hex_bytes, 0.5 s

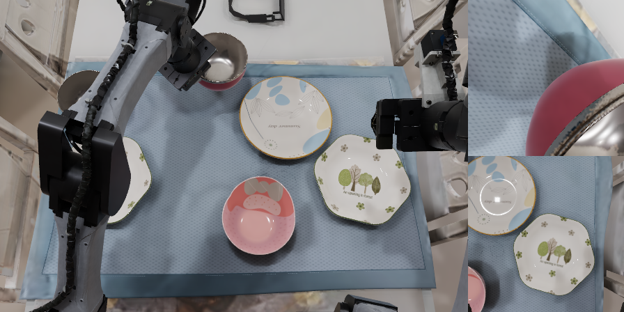R 265 539 277, -2 88 48, 100 0 4, 93. L -46 734 477, 24 94 23, 68 -33 65, 7. Camera 850, 3 92 38, 100 -3 0

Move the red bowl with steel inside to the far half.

8008008008008008000007FF7DA85780E8027E6FFF
